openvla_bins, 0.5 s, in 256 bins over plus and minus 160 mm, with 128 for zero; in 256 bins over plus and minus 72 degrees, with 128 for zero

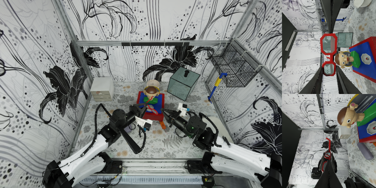R 125 91 687, -71 -54 45, 0 64 77, 0. L 25 71 697, 75 -48 44, -2 66 75, 29. Camera 901, -1 -63 -77

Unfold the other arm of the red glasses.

129 128 128 128 128 128 0 127 128 128 128 128 128 40
